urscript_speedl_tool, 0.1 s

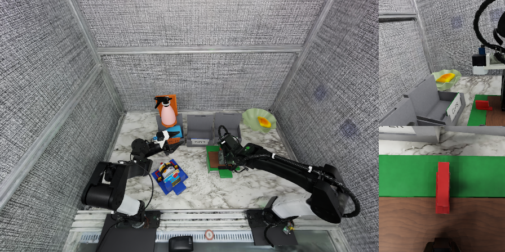R 168 726 418, -13 86 50, 99 11 7, 12. L -57 600 453, 92 -15 36, 39 25 -89, 50. Camera 856, -1 75 66, 100 2 0

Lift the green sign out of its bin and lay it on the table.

speedl(in_tool([-0.028, 0.005, 0.046, -0.08, 0.01, -0.02]), a=5) # right
rq_move(255) # right
speedl(in_tool([0.000, 0.000, 0.000, 0.00, 0.00, 0.00]), a=5) # left
rq_move(119) # left
